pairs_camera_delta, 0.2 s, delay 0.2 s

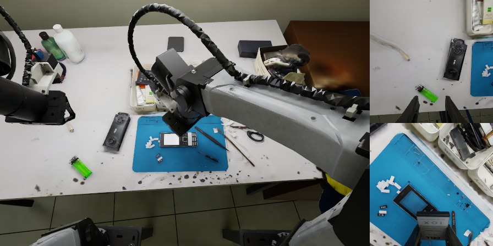R -11 -1 530, -16 25 96, 70 -65 29, 32. L -286 -18 443, 1 16 99, 100 1 -1, 35. Camera 552, 0 -47 -88

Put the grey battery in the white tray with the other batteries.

R: position x=-97 y=-76 z=+28 rotation rx=+10.7 ry=+3.1 rz=+27.2 grip=-32 | L: grip=-1
